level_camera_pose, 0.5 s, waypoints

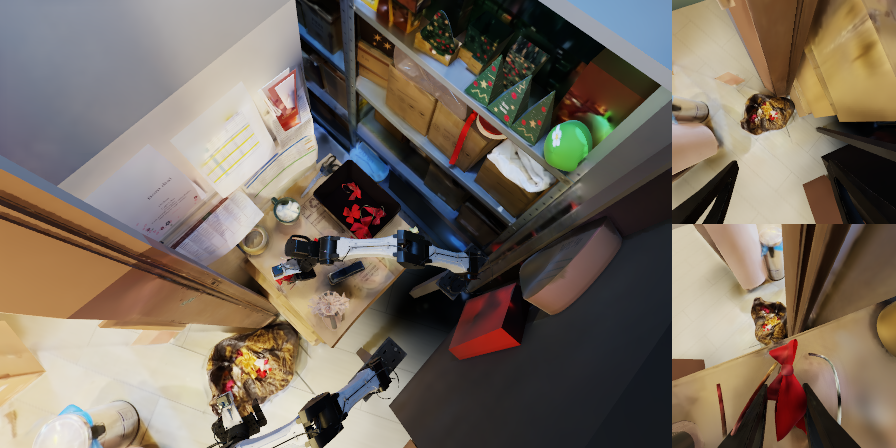R -159 1295 177, -55 76 -35, -41 12 90, 35. L -288 1231 -230, -19 87 46, 92 -1 40, 95. Camera 1351, 0 96 27, 100 0 0
R460824294445576465459512590035 L428808192481587546592499540095

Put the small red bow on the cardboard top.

R461832293447576463457514589060
